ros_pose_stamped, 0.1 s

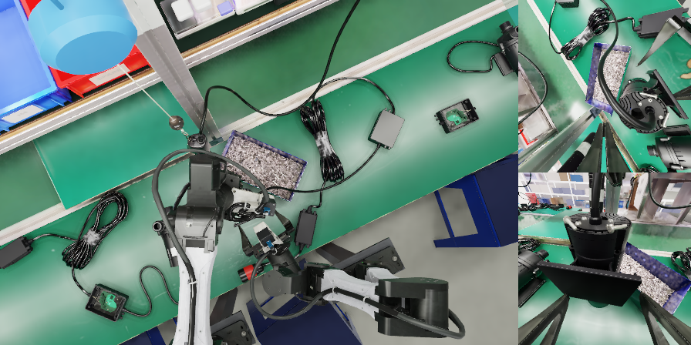R 262 -25 106, 95 9 -31, 11 -99 4, 91. L 358 -21 220, 15 -42 -89, -74 55 -38, 2. Camera 286 -40 1087, 9 -4 -100, -43 -90 0
right_pose: {position: {x: 0.2622, y: -0.0249, z: 0.1063}, orientation: {x: -0.807, y: -0.056, z: -0.588, w: 0.017}}
right_gripper: {position: 0.0907}
left_pose: {position: {x: 0.3578, y: -0.0207, z: 0.2204}, orientation: {x: 0.416, y: -0.880, z: 0.230, w: 0.024}}
left_gripper: {position: 0.0019}

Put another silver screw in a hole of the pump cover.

right_pose: {position: {x: 0.2687, y: -0.0179, z: 0.1127}, orientation: {x: -0.804, y: -0.050, z: -0.593, w: 0.024}}
right_gripper: {position: 0.0918}
left_pose: {position: {x: 0.3429, y: -0.0210, z: 0.2232}, orientation: {x: 0.383, y: -0.883, z: 0.264, w: 0.069}}
left_gripper: {position: 0.0000}
